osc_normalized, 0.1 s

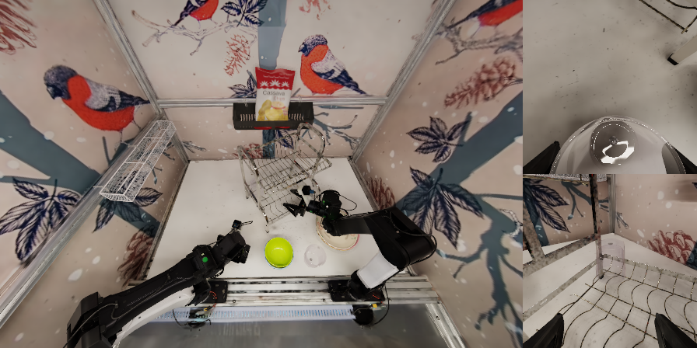R 349 -69 142, 50 86 -13, 86 -51 -3, 81. L 166 172 70, 53 -20 -82, -34 -94 1, 90. Camera -48 62 797, 64 0 -77, -1 -100 -1

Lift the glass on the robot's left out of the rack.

[0.000, 0.000, 0.000, 0.000, 0.000, 0.000, -0.79, -0.006, 0.005, 0.030, 0.000, 0.000, 0.000, -1.00]
